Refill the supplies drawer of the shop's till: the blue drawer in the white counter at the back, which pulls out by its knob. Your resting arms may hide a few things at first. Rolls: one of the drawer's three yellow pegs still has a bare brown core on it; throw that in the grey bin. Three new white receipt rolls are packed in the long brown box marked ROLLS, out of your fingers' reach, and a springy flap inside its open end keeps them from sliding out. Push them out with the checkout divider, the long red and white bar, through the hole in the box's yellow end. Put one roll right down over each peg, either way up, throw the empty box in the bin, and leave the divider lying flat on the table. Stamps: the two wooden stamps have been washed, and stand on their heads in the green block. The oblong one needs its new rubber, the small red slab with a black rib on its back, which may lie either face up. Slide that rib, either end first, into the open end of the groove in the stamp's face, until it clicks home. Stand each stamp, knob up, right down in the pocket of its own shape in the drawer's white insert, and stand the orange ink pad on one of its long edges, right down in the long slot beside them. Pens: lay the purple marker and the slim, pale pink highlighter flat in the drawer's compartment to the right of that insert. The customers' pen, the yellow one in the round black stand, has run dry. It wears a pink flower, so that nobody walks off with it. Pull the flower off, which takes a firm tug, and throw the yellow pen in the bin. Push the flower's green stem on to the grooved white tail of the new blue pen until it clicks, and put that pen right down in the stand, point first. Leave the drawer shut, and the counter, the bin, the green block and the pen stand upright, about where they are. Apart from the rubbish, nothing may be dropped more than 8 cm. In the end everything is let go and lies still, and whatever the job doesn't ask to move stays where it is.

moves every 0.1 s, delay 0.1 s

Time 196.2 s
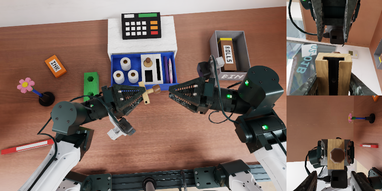C571 R516612293403512520512599499037 L503618292595487527515599496030

L501495497
L501496497
L500496497
L500497498
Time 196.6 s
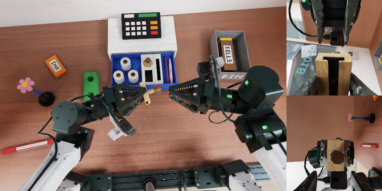C571 R516612293403512520512599499037 L503617292595487527515599497030

hold
hold
hold
R496502503498501501500
R493503507496503501500
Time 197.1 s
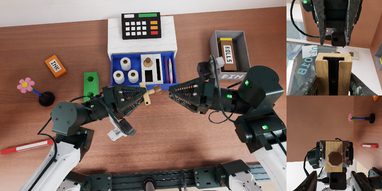C571 R516612293403512520512599500037 L503617292595486527515599497030

R485505510495503502500
R480507513494503503500
R480508511494503503500
R483508509495502502500
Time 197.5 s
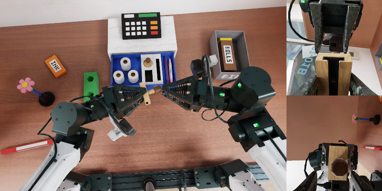C571 R510612295402508519509600501037 L503617292595486527515599497030

R488506506496502501500
R491505505496502500500
R495504504497502500500
R497503504497502500500
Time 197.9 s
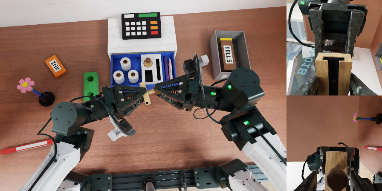C571 R507613295402508519508600500037 L503616292595486527515599497030

R498502504
R498503503
R498503503
R498503503
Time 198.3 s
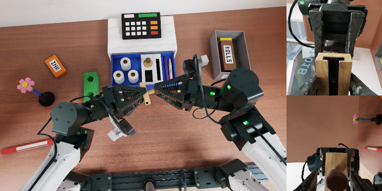C571 R507613296402508520508600499038 L503616292595486527515599497030

R499502503
hold
hold
hold
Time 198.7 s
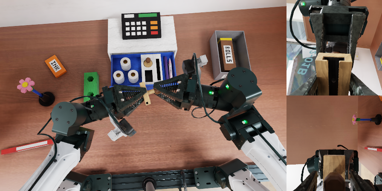C571 R507614296403509521508600497038 L503616292595486527515599497030

hold
R500500500500499500463
R500500499501499500463
R500499499501499500481
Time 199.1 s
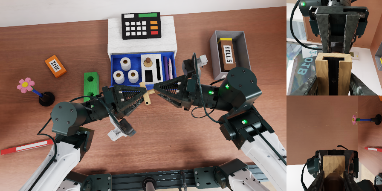C571 R507614296403509521508600497020 L503616292595486527515599497030

R500500499501500500481
R500500500501500500481
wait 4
L499500501500499500507
L498500501
L498500501500499500514
L498500501500499500514
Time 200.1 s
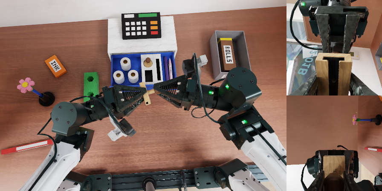C571 R507614296402508521508600498020 L503616292595486527515599498034

L492503497497501500509
L487505492495503500500
R504499498 L476509493490502499500
R507499497500499500490 L468515494485500497500
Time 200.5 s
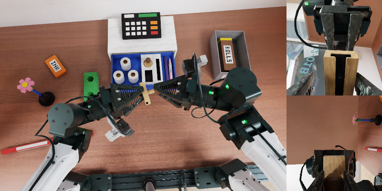C571 R506614296402508520508600498020 L500615291595486527516599497043

R511499497 L472519504473496493500
R514497496 L482525512461495489500
R510496495 L490528517455494487500
R506496495501499501490 L490529521453492486500
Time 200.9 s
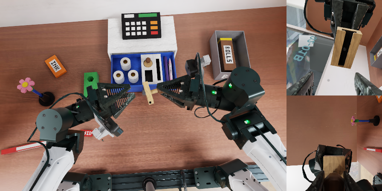C571 R509614297403509521509600497020 L493617294592487536524593473043

R503497495 L490528522454489485500
R503497496 L489527522455488485500
R503496497 L488526522456487484500
R503496497 L489525521458487484500
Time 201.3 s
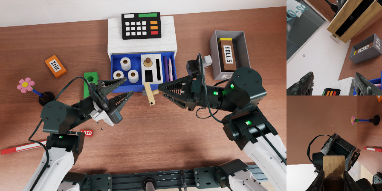C571 R510614296403509521508600498020 L491625300586496550540567438043

R502497497 L489524518459486483500
R501498498 L489523516460486483500
L488522514461484483500
L487522513462483483500
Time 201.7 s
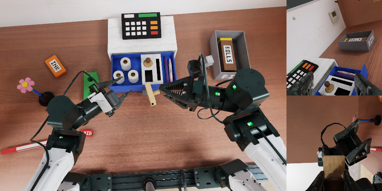C571 R510613296402508521508600499020 L488634305578510562557528423043

L486522511464482483500
L485522510464481483500
L485524509465479483500
L485523509467478484500
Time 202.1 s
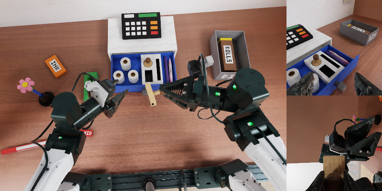C571 R510613296402508520508600498020 L484642307568526569573488433043

L484523506468477484500
L483524504468475485500
L482524501468474485500
L480523499470472486500
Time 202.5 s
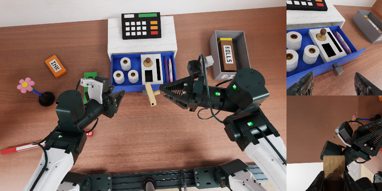C571 R510613296402508520508600498020 L479652308555545570582458462043

L478523496471470487500
L477523492472469488500
L475523491474467489500
L474522491476465490500
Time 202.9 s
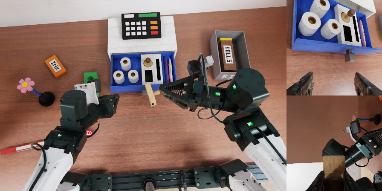C571 R510613296402508520508600498020 L473661304539564566583444505043

L473521488478463493500
L471520486479461495500
L469517483482459497500
L467515481484457498500
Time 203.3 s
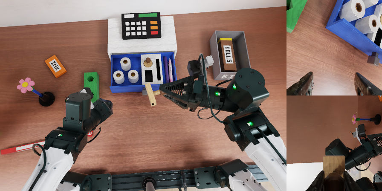C571 R510613296402508520508600498020 L465669299522578558573447543043

L466513477485457500500
L466511474486456501500
L466510471486457502500
L467509470486459503500
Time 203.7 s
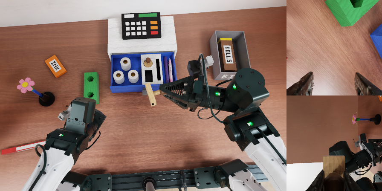C571 R510613296402508520508600498020 L454675288496591541545465582043

L473508475488469504500
L480509480489478504500
L487507489493487503500
L491505495496492502500
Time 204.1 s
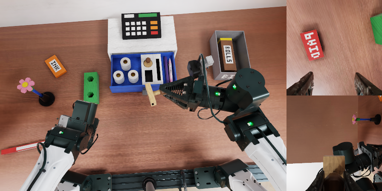C571 R510613296402508520508600498020 L448677281484595528525477594043

L494503498498495501500
L494504497498497501500
L495504497498497501500
L495504497498498501500
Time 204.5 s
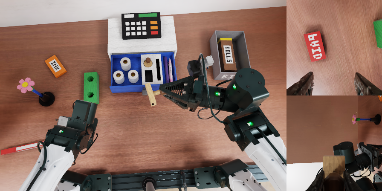C571 R510613296402508520508600498020 L447676281484595528523476594043

L496504497498498501500
L497503497
L498503498
L499502498
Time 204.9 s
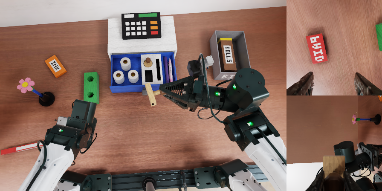C571 R510613296402508520508600498020 L446677281483595527522477595043

L500502498
L500502499
L500502499
L500502498
L500502498
L500501498
L500501498
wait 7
L499507499497496500500
L498513497495492499500
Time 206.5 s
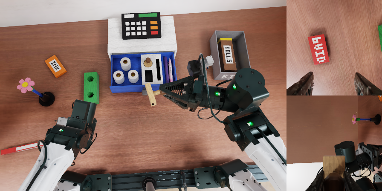C571 R510613296402508520508600498021 L446678280482595525521478595043

L496525494490487499500
L495533493488484499500
L496533495488486499500
L497529495489490499500
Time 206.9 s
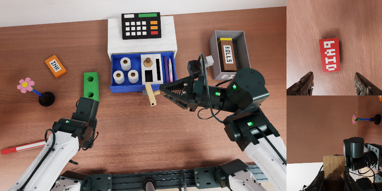C571 R510613296402508520508600498021 L444687278478597509509493599043

L499520498493494499500
L500514499495496498500
L501508500498498498500
L502505501
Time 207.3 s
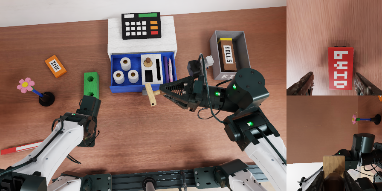C571 R510613296402508520508600498021 L443692276477597501504500600043

L503503502
L503503502
L503503502
L503503502
L503502501
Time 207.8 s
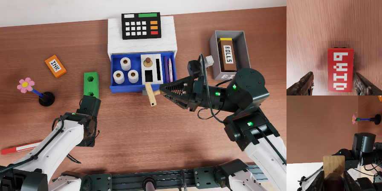C571 R510613296402508520508600498021 L443693277477597501504500600043

L502501501
hold
hold
hold
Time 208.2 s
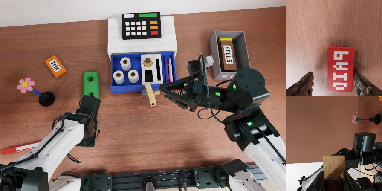C571 R510613296402508520508600498021 L443693277479598501503500600043

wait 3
L501499501
L501499502
L502498503
L502498503
L502498504
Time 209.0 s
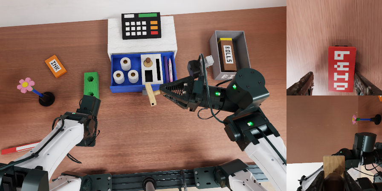C571 R510613296402508520508600498021 L443694276479598500503500600043

L501497505
L501497505
L501497505
L501498505
L501498503
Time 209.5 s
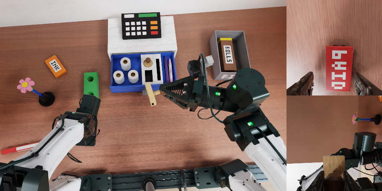C571 R510613296402508520508600498021 L444693277479598501503499600043

hold
hold
hold
hold
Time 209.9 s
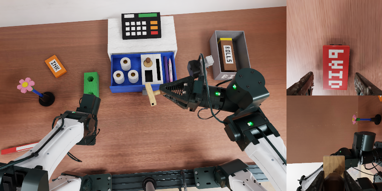C571 R510613296402508520508600498021 L444693278479598502503499600043

L500500500499500500460
L500500500499500500460
L500500499499500500475
L500500498499500500475
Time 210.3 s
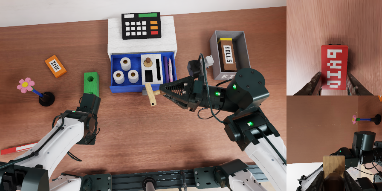C571 R510613296402508520508600498021 L444693278479598502503499600025

L500500498499500500475
R514503511498509503490 L500491499
R527506522496518506490 L501482500500501499490
R535523528496520506490 L518477514508504489490
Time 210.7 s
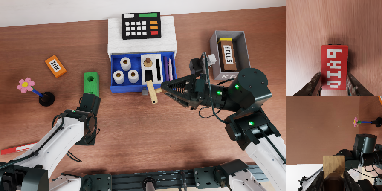C571 R514611299404504528504600502021 L443691276478598497503503600025

R536541529494518506490 L535474528515506479490
R525555535494513504490 L550477539520510471490
R515562539493508502490 L559481544523512467490
R500556538492505501490 L561480543525515466490
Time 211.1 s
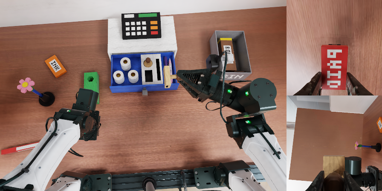C571 R523620311410496543499600507021 L455684289501598519506481598025

R492547534492505501490 L559478537524516466490
R484529522494503501490 L556474527523519468490
R479516514496501501490 L553474517522521470490
R484502507 L551468510523523472490
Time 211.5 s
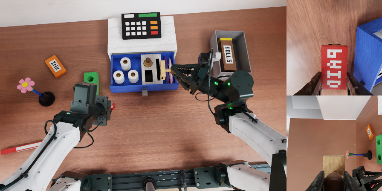C571 R520632321411499545499600501021 L472675305536581546508448585025

R491498503 L549463506523525474490
R496500501 L546459498524527476490
R497501500 L544456493525528478490
R497501499 L540457484525529480490
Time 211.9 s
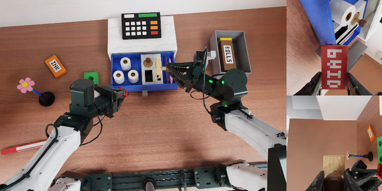C571 R518632322411498546499600502021 L485660312564552556508423563025

R497501499 L538457479525530481490
R497501499 L534459471525531484490
R498502499 L531463465525532487490
R499502499 L526467463525530490490
